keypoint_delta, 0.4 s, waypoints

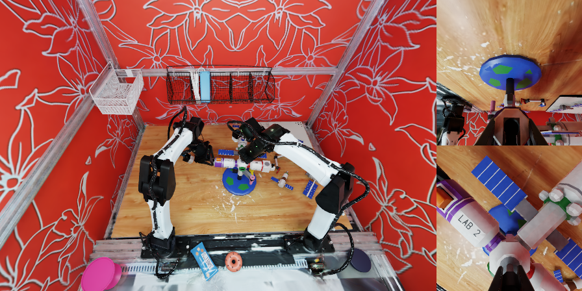R 122 659 475, -25 92 29, 77 1 63, 16. L -27 706 489, 52 85 -5, 8 1 100, 33. Camera 863, 0 77 64, 100 -1 0

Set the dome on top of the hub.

R500499500492500493508500506 L500501500501500511499500489
